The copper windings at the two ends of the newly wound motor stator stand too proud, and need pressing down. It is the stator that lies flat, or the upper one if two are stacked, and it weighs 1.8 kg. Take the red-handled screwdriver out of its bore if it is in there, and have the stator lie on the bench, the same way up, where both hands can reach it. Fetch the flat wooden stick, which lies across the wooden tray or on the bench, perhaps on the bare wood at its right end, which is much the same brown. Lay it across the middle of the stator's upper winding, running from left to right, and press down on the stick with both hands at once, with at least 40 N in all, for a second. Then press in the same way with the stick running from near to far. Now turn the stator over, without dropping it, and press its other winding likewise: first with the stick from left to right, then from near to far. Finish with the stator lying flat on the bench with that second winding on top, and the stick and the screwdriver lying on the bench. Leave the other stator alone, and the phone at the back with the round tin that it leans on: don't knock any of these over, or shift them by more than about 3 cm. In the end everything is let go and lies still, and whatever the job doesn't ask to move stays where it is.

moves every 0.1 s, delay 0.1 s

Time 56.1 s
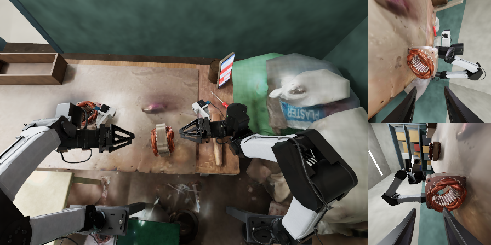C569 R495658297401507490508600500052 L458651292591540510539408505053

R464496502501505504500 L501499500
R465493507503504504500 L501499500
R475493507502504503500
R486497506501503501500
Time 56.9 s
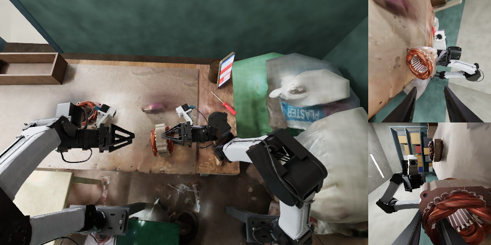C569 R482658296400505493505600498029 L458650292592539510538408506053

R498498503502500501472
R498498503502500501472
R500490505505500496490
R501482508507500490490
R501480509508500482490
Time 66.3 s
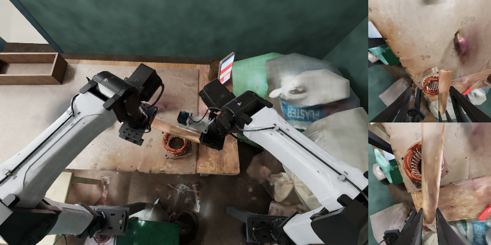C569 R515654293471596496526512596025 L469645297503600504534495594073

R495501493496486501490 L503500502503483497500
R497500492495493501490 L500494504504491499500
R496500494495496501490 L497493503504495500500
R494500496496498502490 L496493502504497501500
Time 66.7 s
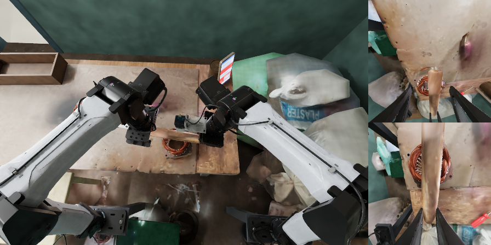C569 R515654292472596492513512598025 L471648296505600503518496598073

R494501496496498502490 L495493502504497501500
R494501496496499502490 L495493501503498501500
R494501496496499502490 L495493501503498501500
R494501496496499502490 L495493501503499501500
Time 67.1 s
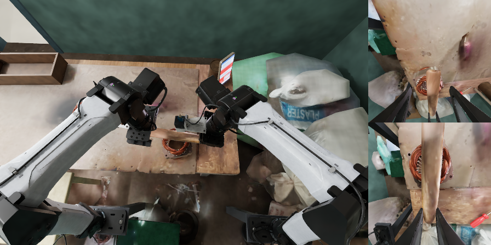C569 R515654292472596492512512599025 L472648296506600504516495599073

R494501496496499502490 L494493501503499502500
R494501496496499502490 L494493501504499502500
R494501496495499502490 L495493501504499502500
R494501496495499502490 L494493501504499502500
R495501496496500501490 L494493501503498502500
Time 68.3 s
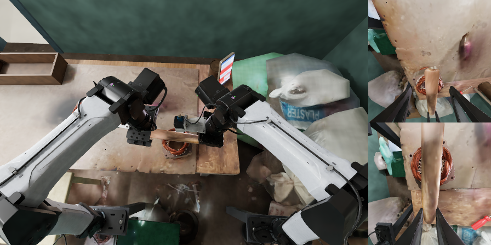C569 R514654292471595490511514598025 L472648296506600504516495599073

R498501498 L494493501503499502500
R499501498 L495494500503499502500
R499500499 L496497500
L497499500
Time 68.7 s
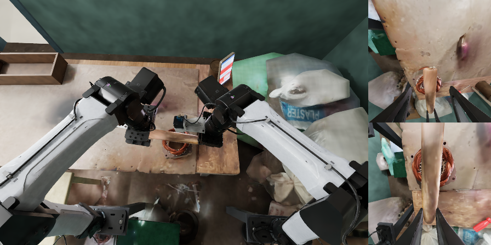C569 R513654292471595489511515598025 L471646297506600506516493599073

L498501500
L498501500
hold
L499501499
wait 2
L498501500
L498501500
hold
L503518501
L507535503500499501500
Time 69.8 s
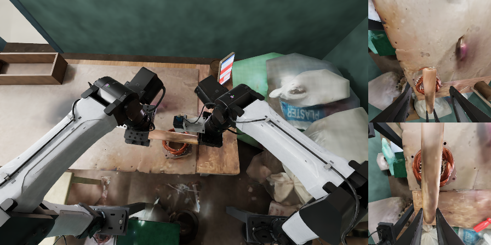C569 R513654292471595488511516598024 L471646297505600507515492599073

L507547503
L508548506
L507534510
L506521511
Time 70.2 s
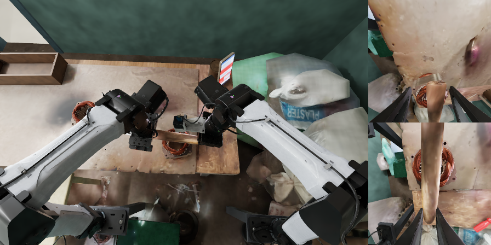C569 R513654292471595488511516598024 L471657295503600505515494599073

L506511510502499499460
L503509506501499499460
L502509503499500500460
L501509501498500501466
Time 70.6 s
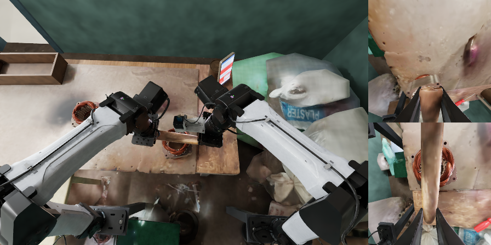C569 R513654291471595488511516598024 L472659297505600508514491599034

L502509501498500501468
L501509501498500501468
L501509501498500501468
R500505500 L501509500
R499510499 L501509499
R499515499 L500512499
R501520497 L500515499
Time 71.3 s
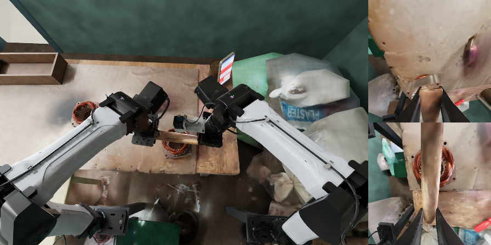C569 R513654291470595488511516598024 L472659297504600508514491599033

R502520497 L501516499
R503518499 L503516499
R504516499 L505515500
R504516499 L505515500
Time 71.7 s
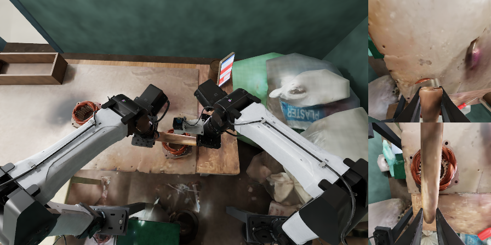C569 R512658291468594488510516598024 L471662297502600509514491599033

R504516499 L505516500
R505517499 L505517500
R512522496498500492490 L502518494494500500490
R519527494496500487490 L498520488490500502490
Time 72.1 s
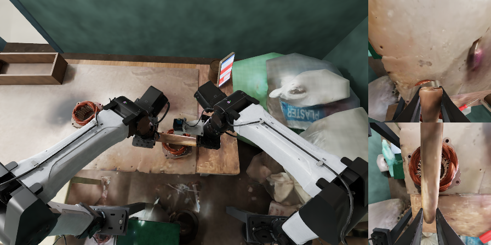C569 R512659291468594488510516598024 L471663297503600509514491599033

R527539490494500482490 L494529481487500505490
R533551488492500477490 L490538474483500507490
R541561484490500473490 L485546468479500510490
R549571480489499468490 L481553461476500512490
R548570481489499469490 L481552462476500512490
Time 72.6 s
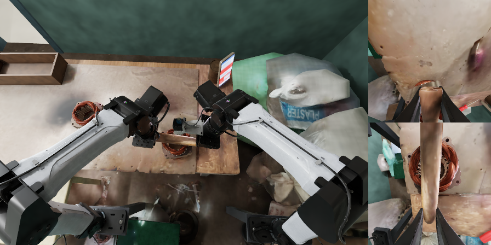C569 R512659291469594487511517598024 L471664297503600508514492599033

R548566482491499470490 L482547464478500511490
R548566482491499470490 L482547464478500511490
R548566481491499470490 L482547464478500511490
R548566481491499470490 L482547464478500511490
R548566481491499470490 L482547464478500511490
R548566482491499470490 L482546464478500511490
R548566481491499470490 L482547464478500511490
R548566482491499470490 L482547464478500511490
R548566482491499470490 L482547464478500511490
R548566482491499470490 L482546464478500511490
R548566481491499470490 L482547464478500511490
R535549487494499478490 L489534475484500507490
R523532492497500485490 L495521485490500504490
R516515495499500490490 L500504493494501501490
R509501497500500494490 L503492498497501499490
R504487490500511496490 L507482508498512499490
R499473484501521498490 L510471517499524498490
R497476477502532498490 L516476525500535497490
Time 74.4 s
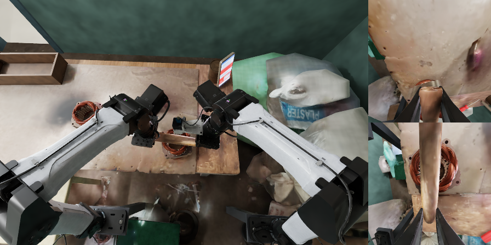C569 R512657291468594488515518597024 L470661298501600507518493598033

R495485473502537497490 L520487526499541496490
R490497472500540497490 L522500523497543496490
R485502475500541497490 L524505524497544497490
R482504478501541497490 L526505523498544497490
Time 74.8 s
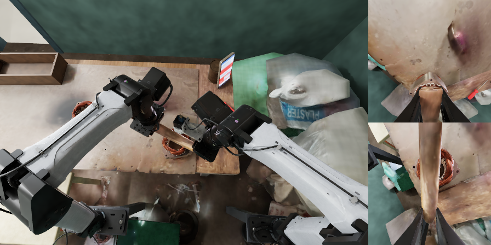C569 R510651283467594499550518584024 L474655305503600505553494585033

R481503480503542498490 L529503523499544496490
R479503484504542498490 L531504520498543496490
R478504486504542498490 L533505517498543496490
R478506488503541498490 L536507512497542496490
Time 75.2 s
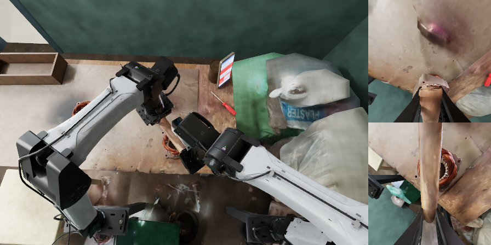C569 R503651277471595512581518555024 L480655312504600503584495554033

R477508489503541497490 L536510508496541496490
R477510493503537497490 L532512505496537496490
R479512495503533497490 L530514502496533496490
R489511496503521496490 L523512499496521496490
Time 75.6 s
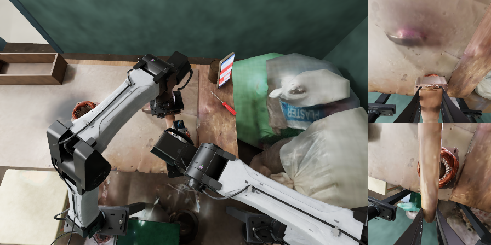C569 R495652275478595522597519517024 L488656316504600500599496516033

R497509497503512496490 L517509498496512496490
R502506497503504496490 L512506497496504496490
R503505498503501496490 L509505498496502496490
R503505499503500496490 L509505498496501496490
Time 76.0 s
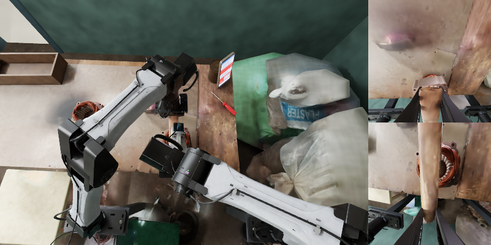C569 R492654274481595524598519503024 L491658316504600499600496501033

R504505499503499496490 L509505498496500496490
R504505499503499496490 L509505498496500496490
R504505499503499496490 L509505498496500496490
R504505500503499496490 L509505498496500496490
R504505499503499496490 L509505498496500496490
R503505499503499496490 L508505498497500496490
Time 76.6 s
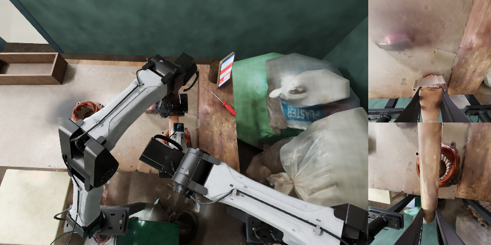C569 R493654274482595524598519502024 L492658316505600498600495501033

R502505500504499496490 L506504499498500497490
R501504501504499497490 L505503499
R500504501504499497490 L504503500
R500504501504499497490 L504503500
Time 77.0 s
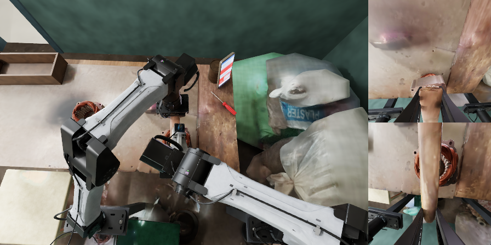C569 R493654273483596524598517502024 L492658315506600496600494500033

R500504501504499497490 L503502500
R500504501504498497490 L504502500
R500504501504498497490 L503502500
R500503501504498498490 L503502500
R500503501504498498490 L503502500
R500503501504498498490 L503502500
R500503501504498498490 L502502500
R500503501504498498490 L502502500
R500503501504498498490 L502502500
R500503501503498498490 L502502500
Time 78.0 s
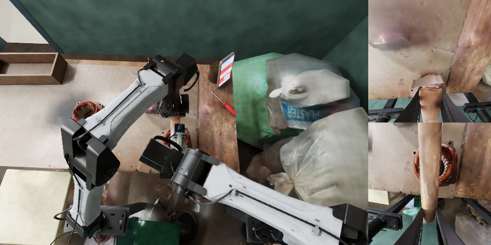C569 R493654273483595525599517501024 L493659315507600496600493500033

R500503502503498498490 L502502500
R499502501502498499490 L501502500
R499502501502498499490 L501502499
R499502501502498499490 L501502499
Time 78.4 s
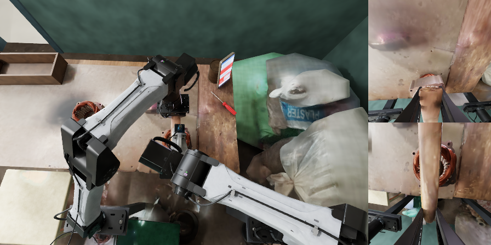C569 R494654274484595526599516501024 L493658315507600496600493499033

R499502501502498499490 L501502499
R499502501502498499490 L501502499
R499502501502498499490 L501502499
R499502501502498499490 L500502499
L500502500
L499502499
L499502499
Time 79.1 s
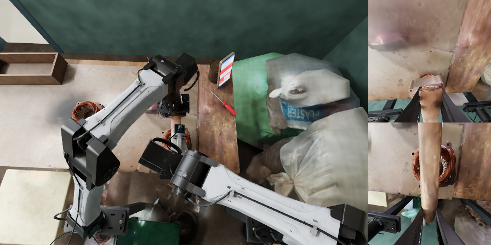C569 R494655274485595527599515501024 L493658316508600496600492499033

L499502499
L499502499
L500502499
L499502499
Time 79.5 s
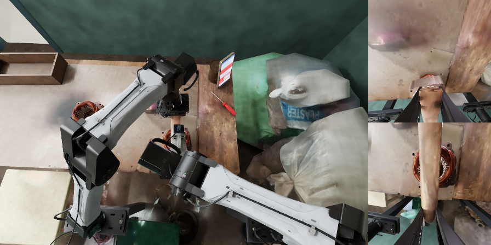C569 R494655274486595528599514502024 L493658316508600496600492500033

L499502499
L499502499
R500503499 L500506499
R501507499 L501510499
R502511499 L502515499
R502513498 L503517498
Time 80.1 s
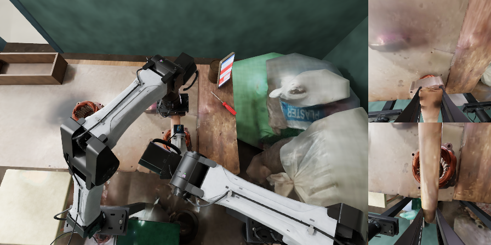C569 R494656274486595529599514503024 L493659316508600497600492500033

R501511498 L503516498
R501508498 L503513498
R501507498 L503512498
R501507498 L503513498
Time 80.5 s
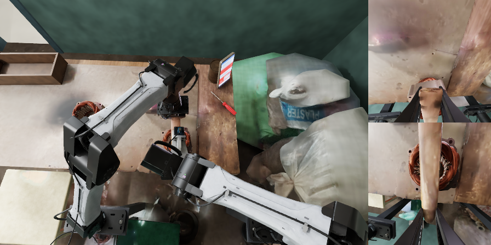C569 R494660274485595529599514504024 L493663316508600496600492501033

R501510498 L502515498
R501512498 L502517497
R511521491493501495490 L499526494496500504490
R521531483488501488490 L496534491493501507490
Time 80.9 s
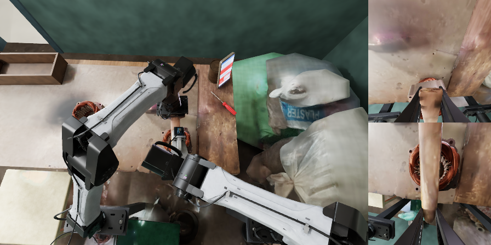C569 R494660274485594529599514505024 L492663316508600496600492502033

R532544475483501482490 L492548487490501510490
R544557467479501476490 L488562484487501513490
R555567459475502470490 L484574480484501516490
R567577451470502465490 L479586476482502519490
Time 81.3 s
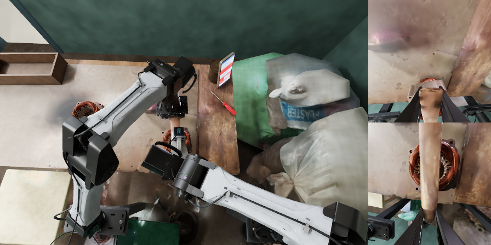C569 R494660274485594530599514505024 L492663316508600495600492503033

R565573452471502466490 L480582476483502519490
R565572452471502466490 L481576476484502517490
R565572452471502466490 L481576476485502517490
R565572452471502466490 L481576477485502517490
R565572452471502466490 L481576476485502517490
R565572452471502466490 L481576476485502517490
R565572452471502466490 L481576476485502517490
R565572452471502467490 L481576476485502517490
R565572452471502466490 L481576476484502517490
R565572452471502466490 L481576476485502517490
R565572452471502466490 L481576476485502517490
R565572452471502467490 L481576476485502517490
R546555465478502476490 L488556483489502512490
R528537478485502485490 L495535489494502508490
R512515489492502495490 L501515494498502503490
R497493501499502504490 L506498498502502500490
R498499500498502502490 L505501498501502500524
R500501498497502501490 L505501498502502500524
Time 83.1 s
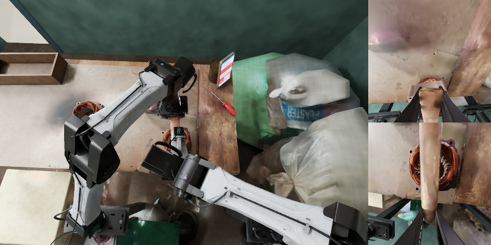C569 R494660274485594530599514506024 L492664316508600494600492503033

R500501498497502501490 L505502498502502500521
R503501499496505501490 L501502501502502501500
R503501499495505501490 L501502502502503501500
R503501499495505501490 L501501502503504501500
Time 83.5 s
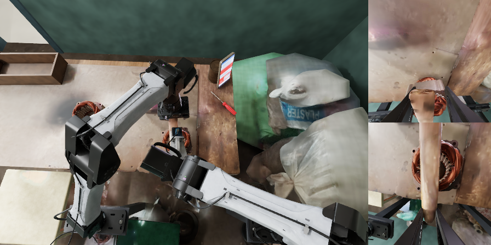C569 R493660274484594530599514508024 L493664315508599493600492505055

R503501499495505501490 L501485502503504501500
R503501499496505501490 L501468502503504501500
R514489498495505501490 L500452501509503501500
R525477497495505502490 L498444498514503501500
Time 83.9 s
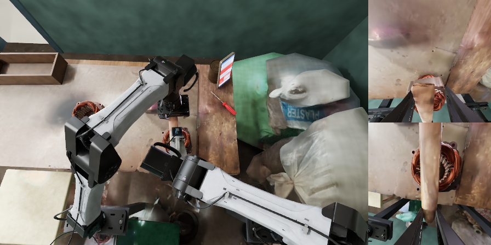C569 R494660275485594531599512509024 L493659315508599493600492505055

R549478498494505503490 L484450492513503502500
R571479502495506503490 L471448490512504502500
R586490511496509503490 L446456490513504504500
R583499515497509503490 L427468492514504508500
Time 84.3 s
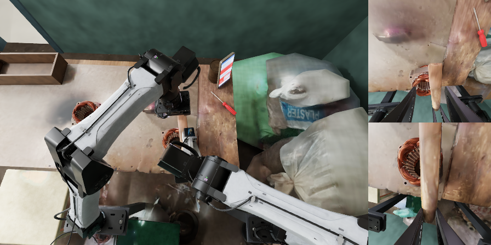C569 R507657273485595528599512511024 L492646311511599500599489503055

R567520519498508503490 L417477494517506510500
R551535523498508504490 L420478500521508510500
R531536522499507505490 L431481504522510509500
R517528520500507507490 L441482507521510509500
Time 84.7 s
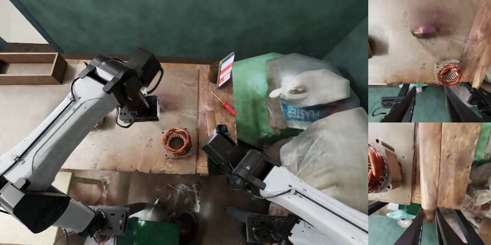C569 R530667278489596526599509506024 L468640305506600508600494503055

R504518515501506508490 L462487510516509508500
R500515511501507507490 L479492511512508507500
R500511508500508506490 L489495512509507506500
R501508507499509505490 L491497509508505506500
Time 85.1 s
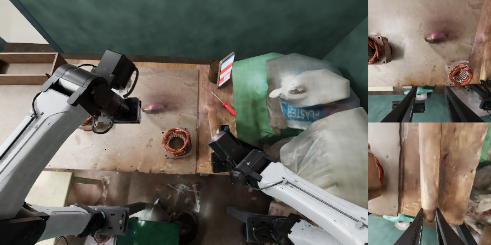C569 R532675281487595527599511509024 L459637305505598517600496499055

R502506505499509505490 L491496508507504505500
R504506504499509505490 L490496507507503505500
R505504503498510504529 L491495507507503505500
R505501503497510504529 L491495507507503505500
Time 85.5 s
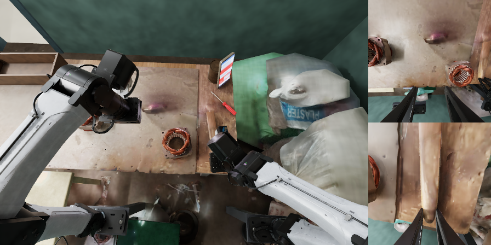C569 R532679281486595528599512510026 L459637306505598518600496498055

R505498503497510504524 L491495507507503505500
R506498502497510504500 L490495507507503505500
R507498501496510503500 L490495507506503505500
R508499500496510503500 L490495506506503505500
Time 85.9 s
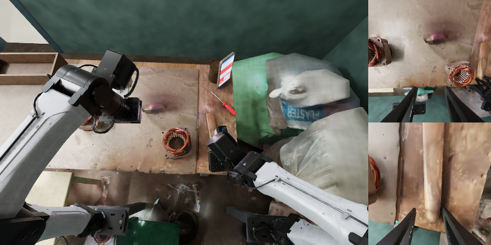C569 R531679282485594530599513510052 L459637306505598518600496498055

R508499499496510503500 L490495506506503505500
R508499499496510503500 L490495506506503505500
R509478499495510502500 L490495506506503505500
R511458498495510502500 L490495506506503505500
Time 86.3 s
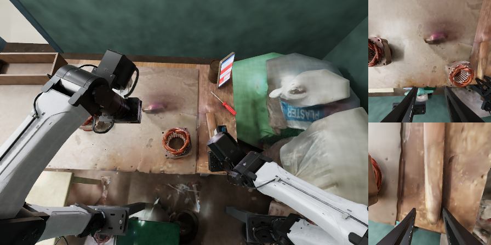C569 R531679282485594530599513510052 L459637306504598518600496497055

R520432499496510503500 L491495506506503504500
R529414500497510504500 L494495505505502503500
R540420495495510502500 L497496503503501502500
R544434487492509500500 L498498502
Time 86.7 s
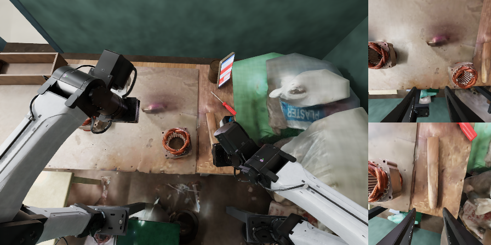C569 R533659286482592534598516509052 L457637307502598522600499495055

R536465481489507498500 L499498502
R526485480489507499500 L499499501
R516496483491507500500 L500498501
R512495488493508502500 L500499501
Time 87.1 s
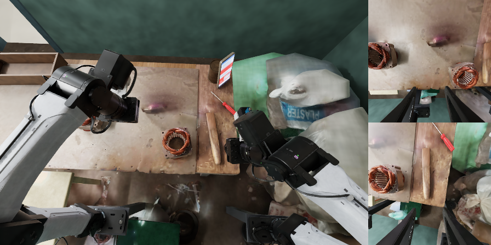C569 R540647284485594531599513509052 L456636307501597522600500494055

R510494492495509503500
R509493493496509504500
R509493494496509504500
R509493494496509504500
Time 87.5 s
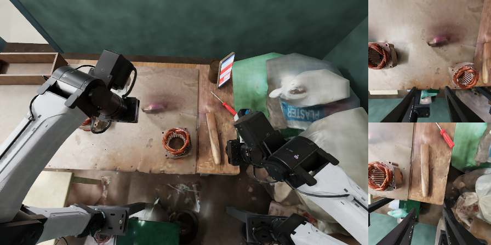C569 R541648283486595529599512510052 L456636307501597523600500494055

R509493494496510504500
R509493495496510504500
R509493495496510504500
R509493495496510504500
R509493495496510504500
R509493495496510504500
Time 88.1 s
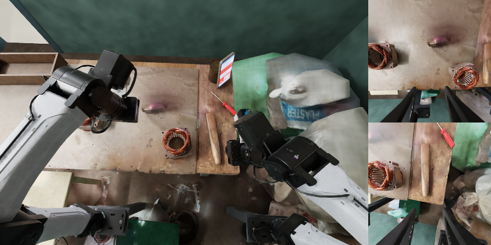C569 R541648283486595529599512510052 L456636308501597523600501494055

R507492496497509504500
R503492497499507503500
R501494499500505502500
R500497499500504502500
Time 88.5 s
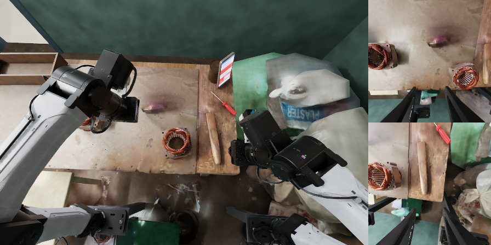C569 R543647282485595527599514504052 L456636308501597523600500494055

R500497500500503501500
R500497500500503501500
R500497500500503501500
R499497501500503501500
